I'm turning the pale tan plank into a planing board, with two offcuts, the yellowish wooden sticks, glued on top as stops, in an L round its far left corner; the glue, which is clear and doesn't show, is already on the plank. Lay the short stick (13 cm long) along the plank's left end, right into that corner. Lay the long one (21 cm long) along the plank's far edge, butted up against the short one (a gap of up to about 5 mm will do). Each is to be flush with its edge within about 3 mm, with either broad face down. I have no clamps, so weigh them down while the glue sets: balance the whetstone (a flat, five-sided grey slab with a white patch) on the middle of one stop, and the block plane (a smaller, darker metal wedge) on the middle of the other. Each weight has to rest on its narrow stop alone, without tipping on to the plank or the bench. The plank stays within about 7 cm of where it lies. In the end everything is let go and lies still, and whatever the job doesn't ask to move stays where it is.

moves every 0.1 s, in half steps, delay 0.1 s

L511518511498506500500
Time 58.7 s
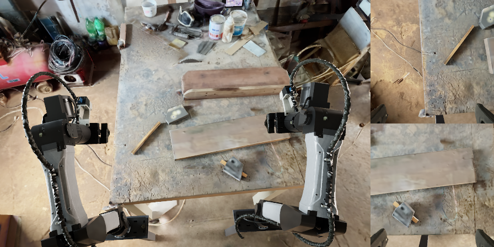C560 R580666346496587549600500507093 L420666337498588547600500504093

L520538524498512500500
L540572544496524502487
L550592562496530502487
L560606579500538504483
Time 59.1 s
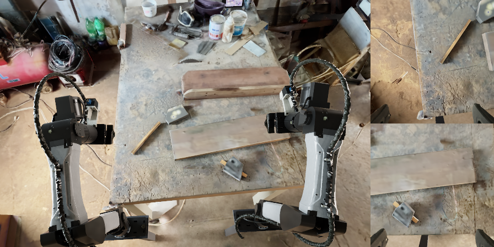C560 R580666346496587549600500507093 L424675339503590543600499496085

L561610593504540504489
L563614599506544503485
L568612602510544501490
L572610604512546499485
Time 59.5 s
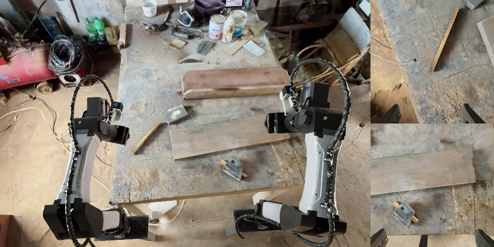C560 R580666346496587549600500507093 L435695350510592537597500475064

L574612604512548497489
L574610600514548497485
L573612596514546495490
L557600571514536495493
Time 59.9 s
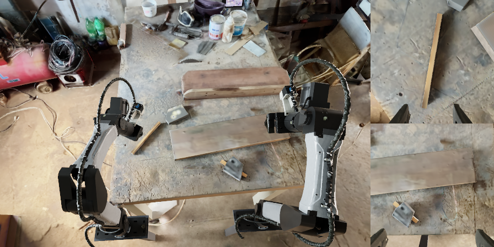C560 R580666346496587549600500507093 L445715363518592534589499454045

L541588552514526495500
L523568530512516495500
L516552521510510495500
L513532515508508495500
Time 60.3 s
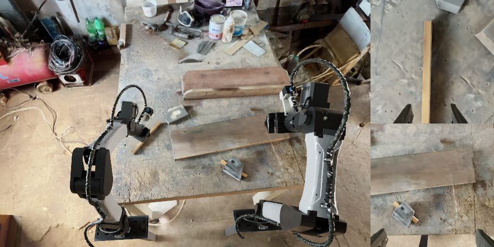C560 R580666346496587549600500507093 L450730370522591534583500445041

L511518509506506495500
L511508505504506496500
L510508501
L510510497
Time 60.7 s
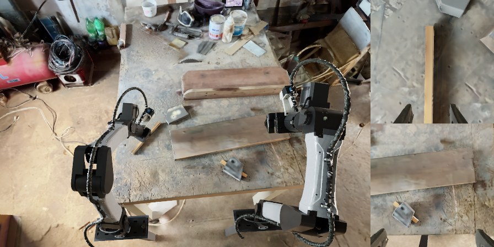C560 R580666346496587549600500507093 L450732372523590537583502444041

L510510495
L508510495
L506508495
L504506498
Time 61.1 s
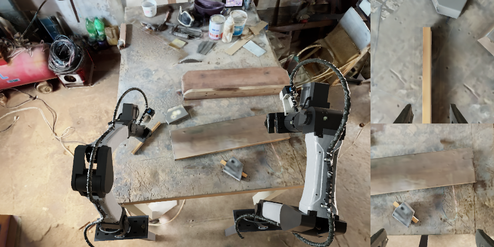C560 R580666346496587549600500507093 L451732371525590537582501442041

hold
hold
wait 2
L498512498
L496524496
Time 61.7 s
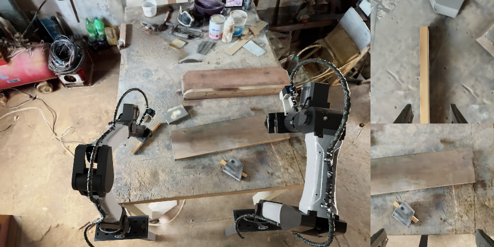C560 R580666346496587549600500507093 L452733371526590536581500442041

L495532494
L496532496
L496524504
L497518508
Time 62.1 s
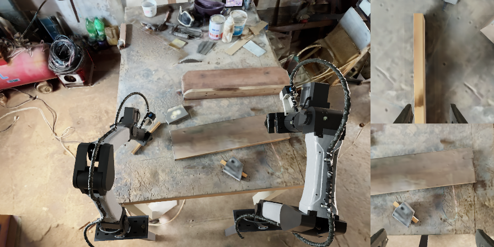C560 R580666346496587549600500507093 L452739369525590534581499442041

L495512511
L497510506502498500500
L500504502
L504498500
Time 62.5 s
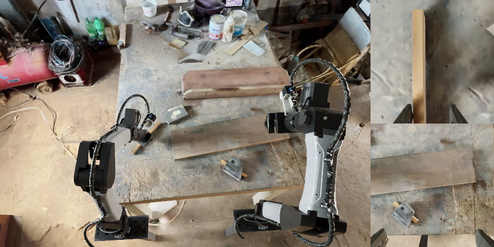C560 R580666346496587549600500507093 L452741370526590535581500442041

L508494495
L511488493
L511486491
L509480493
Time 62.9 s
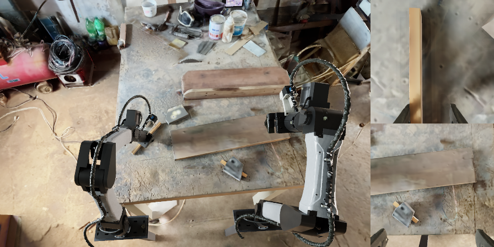C560 R580666346496587549600500507093 L453742369526590534580499440041

L506474495
L506470497504496502500
L504466498504494502500
L504464496504494502500
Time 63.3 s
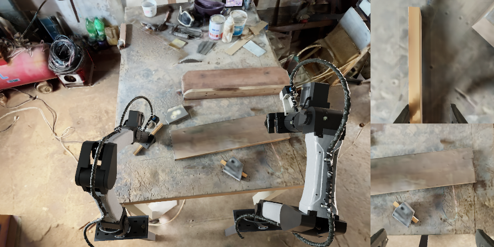C560 R580666346496587549600500507093 L456742368527590533580498440041

L498468496502494502500
L494474497502494502500
L492478499502494502500
L492478499502494502500
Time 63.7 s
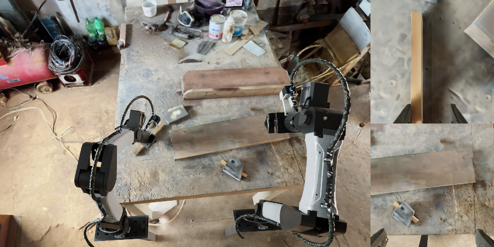C560 R580666346496587549600500507093 L457740367527590534580499440041

L492478499502494502500
L492478499502494502500
L492480501502494502500
L494488501
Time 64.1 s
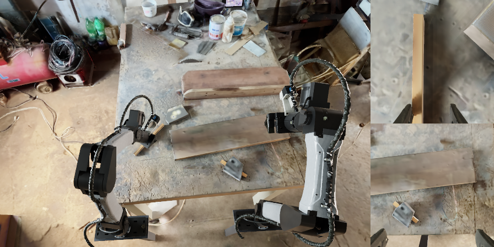C560 R580666346496587549600500507093 L456739367526590534580499441041

L496498500
hold
hold
hold
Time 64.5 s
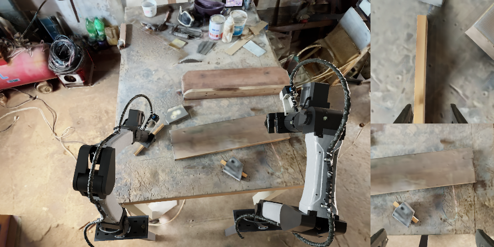C560 R580666346496587549600500507093 L456738367525590535581500442041

hold
L495502507493504507500
L489504511485506511500
L487508515481506516500
L487522511477508516500
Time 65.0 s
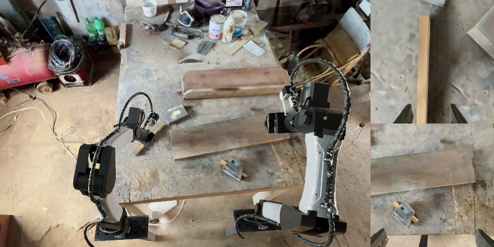C560 R580666346496587549600500507093 L455736369523592533581500442041

L489534495477508514500
L491536489481506510500
L495530490489506507486
L498522496494506505486
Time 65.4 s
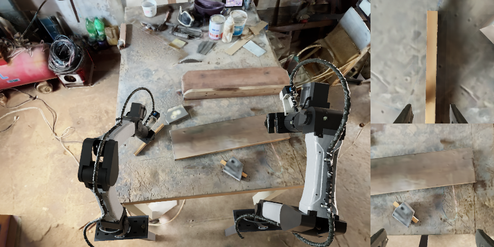C560 R580666346496587549600500507093 L453739369518595525581500441037

L500516502496504502466
L500516502496504502473
L500516502496504502491
L502520498494504501500
